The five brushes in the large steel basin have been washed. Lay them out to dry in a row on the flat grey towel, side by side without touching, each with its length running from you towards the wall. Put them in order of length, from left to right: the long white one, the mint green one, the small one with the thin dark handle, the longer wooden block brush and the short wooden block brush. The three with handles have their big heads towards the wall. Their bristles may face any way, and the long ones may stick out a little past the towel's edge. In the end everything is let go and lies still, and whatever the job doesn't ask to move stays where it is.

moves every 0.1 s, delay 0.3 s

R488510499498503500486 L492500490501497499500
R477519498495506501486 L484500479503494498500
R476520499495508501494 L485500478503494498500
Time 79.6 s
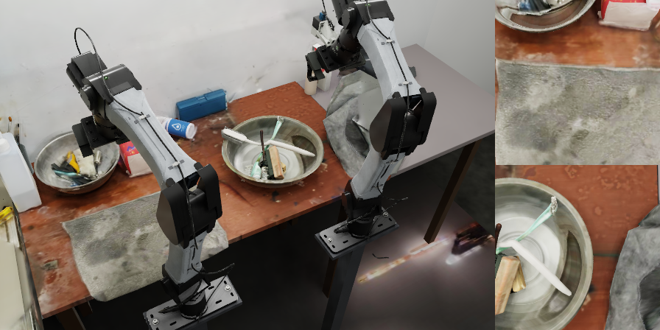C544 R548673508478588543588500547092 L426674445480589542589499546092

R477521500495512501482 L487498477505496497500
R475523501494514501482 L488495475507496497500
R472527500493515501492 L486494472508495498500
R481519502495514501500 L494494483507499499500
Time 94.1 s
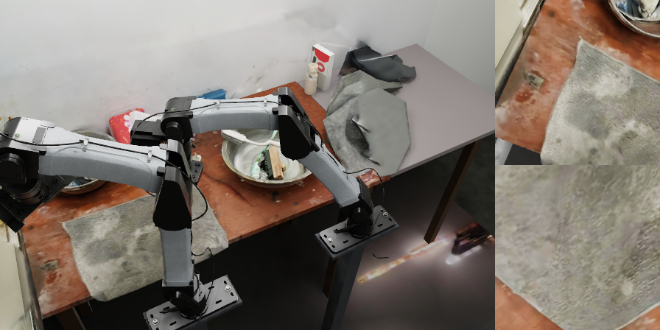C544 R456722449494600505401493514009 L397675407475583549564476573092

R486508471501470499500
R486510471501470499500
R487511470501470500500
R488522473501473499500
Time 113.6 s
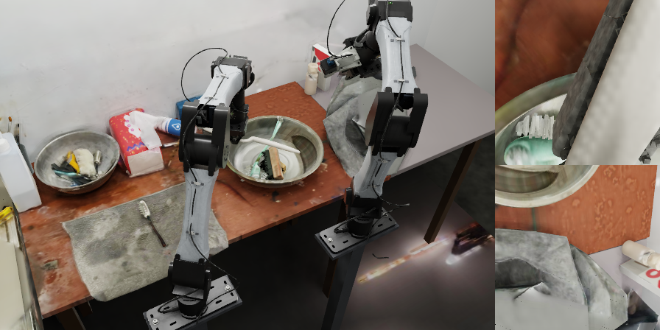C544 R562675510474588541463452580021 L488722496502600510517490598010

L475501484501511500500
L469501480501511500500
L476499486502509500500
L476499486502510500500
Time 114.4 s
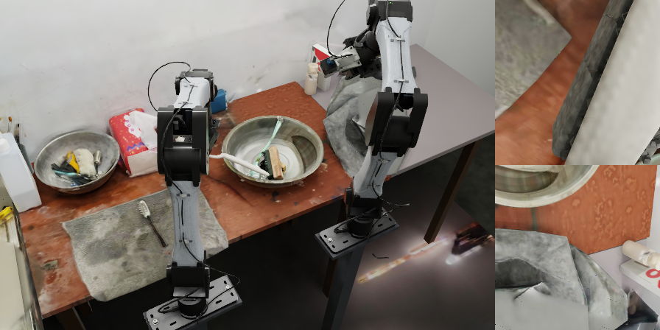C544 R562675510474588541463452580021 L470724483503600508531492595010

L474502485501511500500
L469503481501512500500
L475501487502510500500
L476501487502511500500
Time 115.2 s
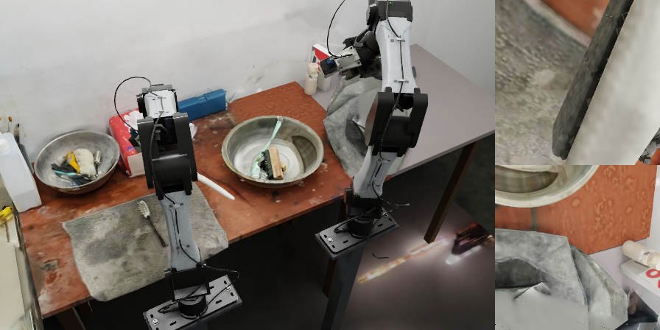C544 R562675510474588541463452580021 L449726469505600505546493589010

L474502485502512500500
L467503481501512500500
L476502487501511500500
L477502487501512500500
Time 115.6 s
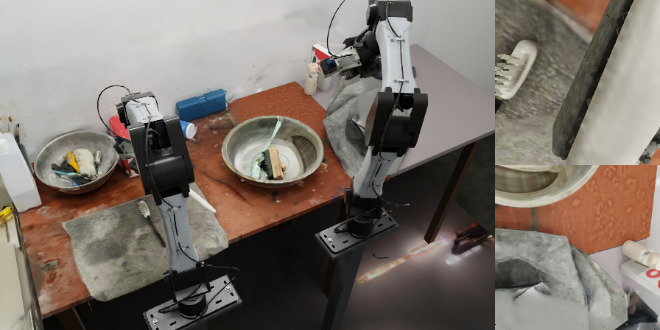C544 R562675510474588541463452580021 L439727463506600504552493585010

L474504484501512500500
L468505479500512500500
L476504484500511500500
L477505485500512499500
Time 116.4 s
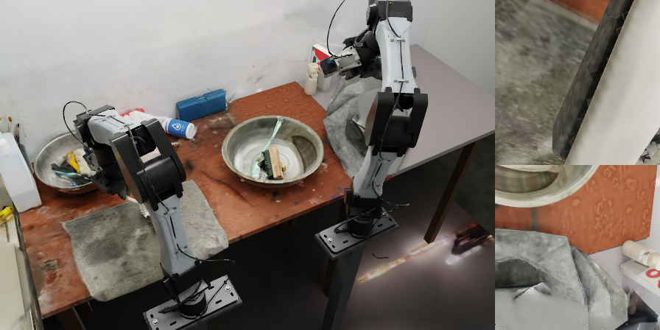C544 R562675510474588541463452580021 L421728451506600505564492576010

L468508488500512499500
L460508484500512499500
L469507489500510500500
L471512491500511500500
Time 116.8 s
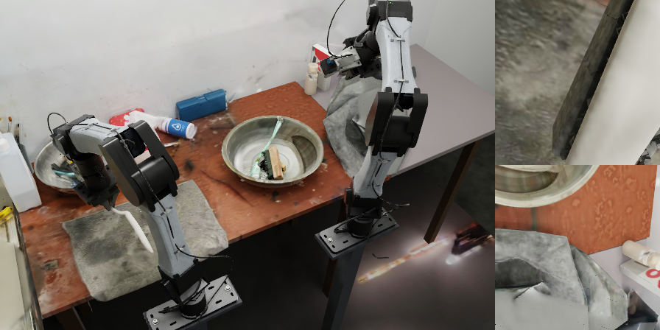C544 R562675510474588541463452580021 L413730444508600503570492571010

L469517490499511500500
L467521488499510500500
L471519491499509500500
L480520498500507501500
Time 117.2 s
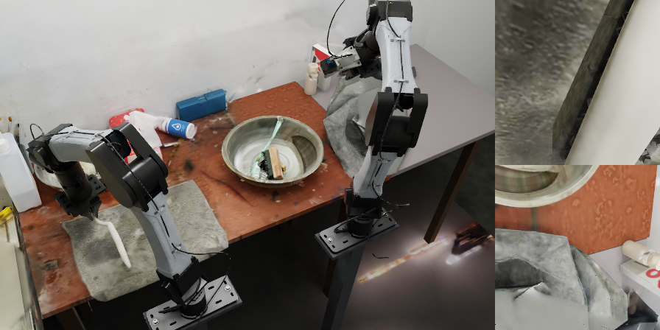C544 R562675510474588541463452580021 L403732437510599502576491564010

L485521504500505502500
L491522504499503501500
L497524500
L500525498497501498500
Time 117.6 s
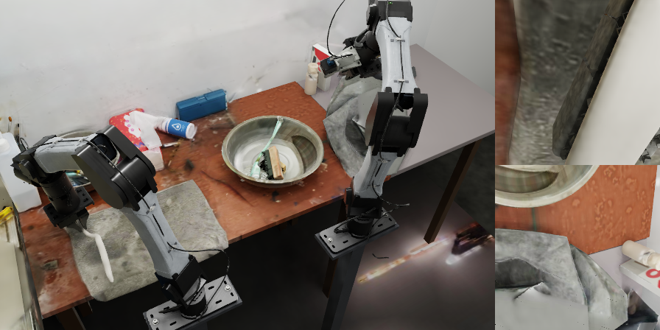C544 R562675510474588541463452580021 L397737434510599502580491560010

L501524498497501497500
L500523499497501497500
L500522499497500498500
L500522498497500498500
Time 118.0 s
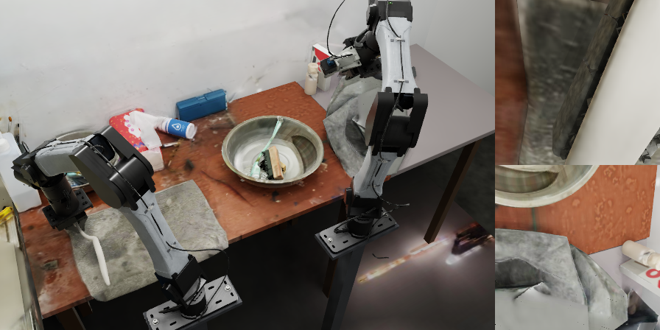C544 R562675510474588541463452580021 L396740435508600503581492558010

L501520498497500498500
L501517498497500497500
L501515498497500497500
L501514499498500498500
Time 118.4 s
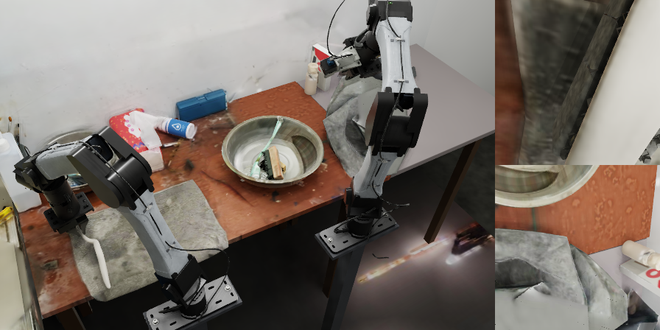C544 R562675510474588541463452580021 L395743435508600503581492558010

L500513499498500498500
L501513499498500498500
L501510499
L500506499
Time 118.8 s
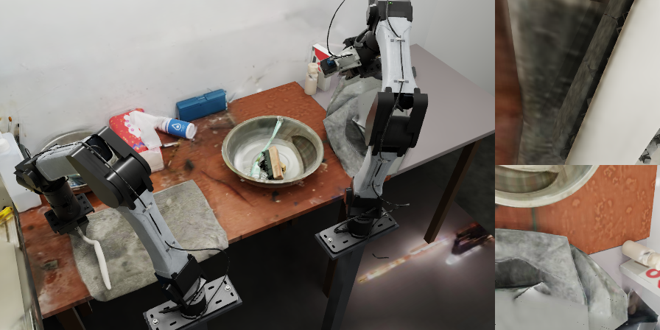C544 R562675510474588541463452580021 L396744435508600503581492558010

L500503500
hold
hold
hold
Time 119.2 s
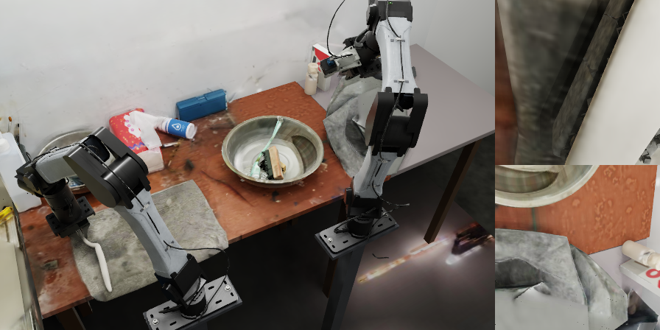C544 R562675510474588541463452580021 L396747435510600501581491558010

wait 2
L500500500500500500514
L500500500500500500513
L500500500500500500508
hold
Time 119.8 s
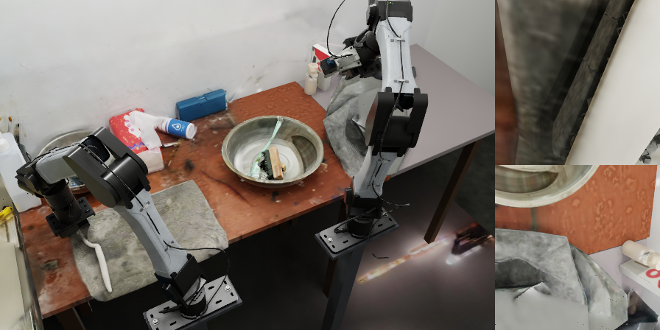C544 R562675510474588541463452580021 L396747435510600501581491558015

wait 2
L497492501
L494484502501500502500
L490471504502500503500
L485458506503500505500
L488449510504501506500
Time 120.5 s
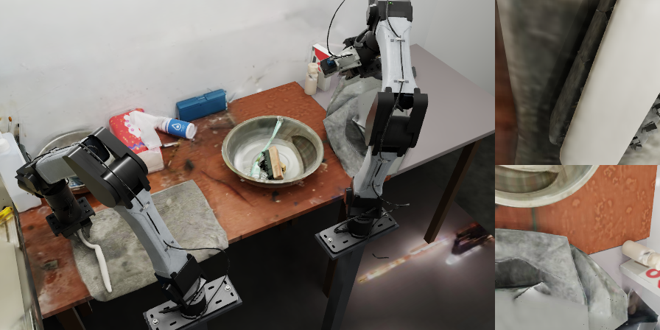C544 R562675510474588541463452580021 L396747434510599501581491558022

L493445512505502507500
L507452517506503507500
L518459522507504507500
L530466527507505506500
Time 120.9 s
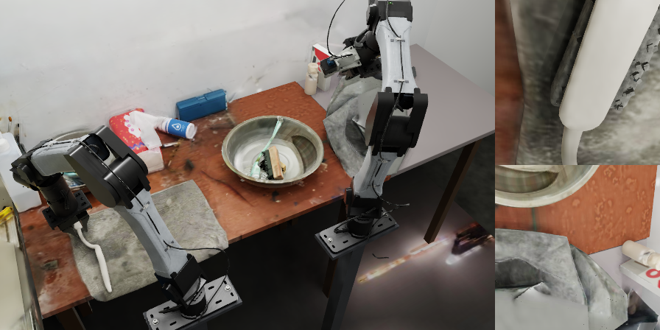C544 R562675510474588541463452580021 L396739434513599499581490558022

L539473525506504503500
L542478522505503501500
L542479522505503500500
L531481516505501500500
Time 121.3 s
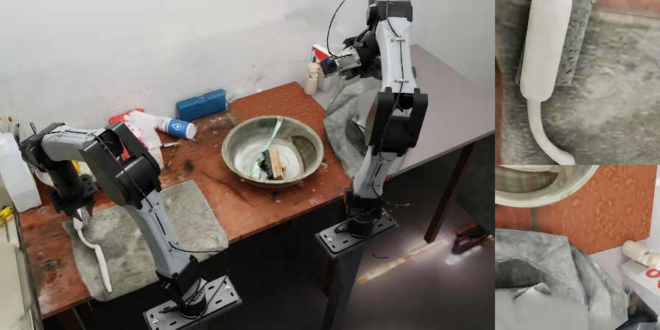C544 R562675510474588541463452580021 L402731440508600502585492553022

L532481516506500499500
L535481516506501499500
L543479521506502499500
L533481516506501499500
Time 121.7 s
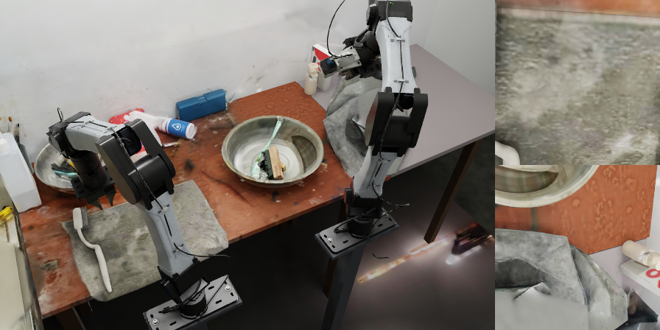C544 R562675510474588541463452580021 L413728446508600503588492548022

L533481515505501499507
L536482515505501499507
L544481519506502499500
L534482514506501499500
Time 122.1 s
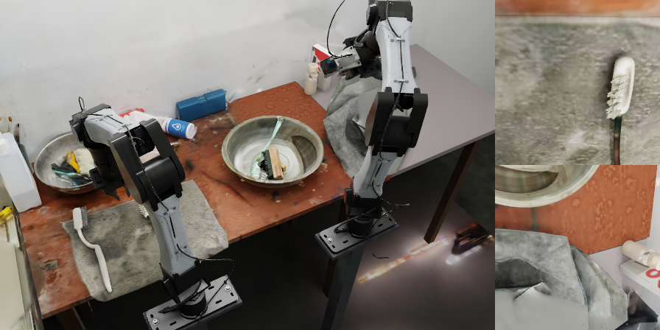C544 R562675510474588541463452580021 L423726451509600504590490543024

L533481513505500498505
L536482514505500498505
L543480519506502498500
L532480515506501499500
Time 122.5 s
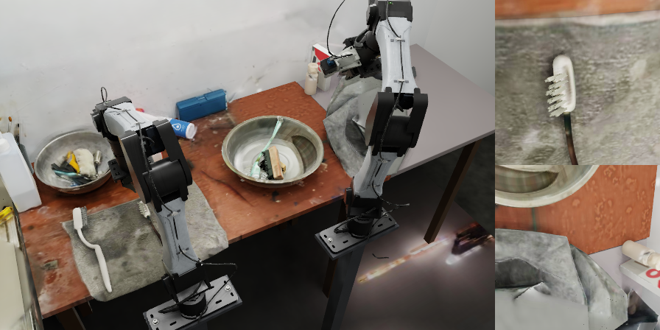C544 R562675510474588541463452580021 L434724456509599506592489539030

L531479515506500499506
L534477518507500499506
L541475522508502499500
L530475519508501499500
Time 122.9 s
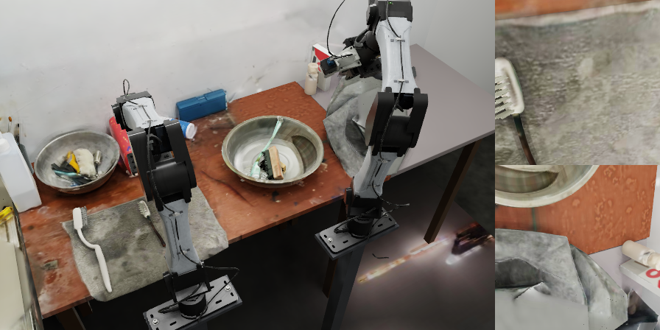C544 R562675510474588541463452580021 L445723461511599505593488535036

L529473519508500499505
L532473521508500499505
L540473524508502498500
L530478519507501498500
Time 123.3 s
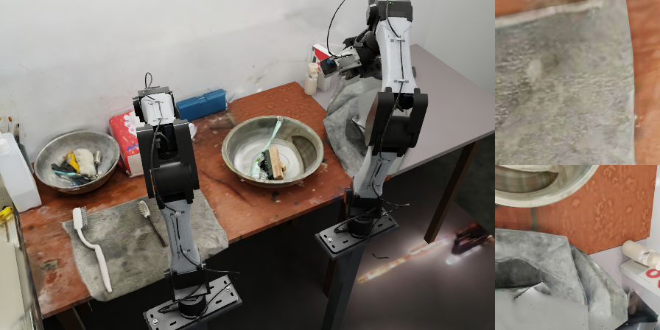C544 R562675510474588541463452580021 L456721465511599506594487530041

L530481518505500498506
L534482519504501498506
L541481523505503498500
L530484518504501498500
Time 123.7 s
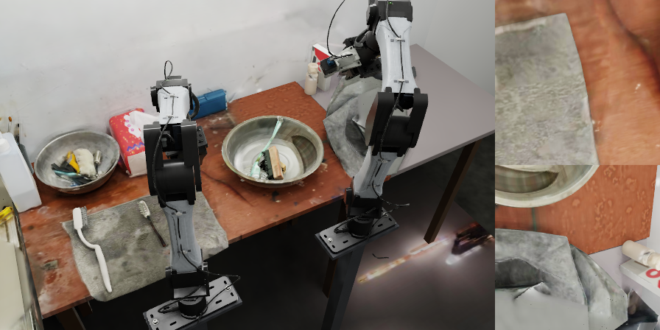C544 R562675510474588541463452580021 L466717471511599511596486526046

L529484517504500498505
L532483519504501498505
L540482522505503498500
L530484516504502499500
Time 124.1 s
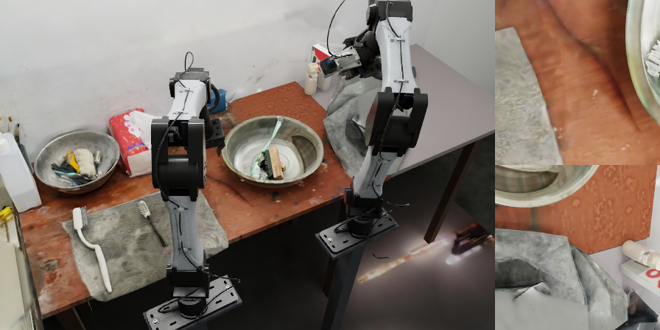C544 R562675510474588541463452580021 L476715476513598512597485521050

L530485515503501499506
L532483518504501499506
L540482522505502499500
L529485516504501499500
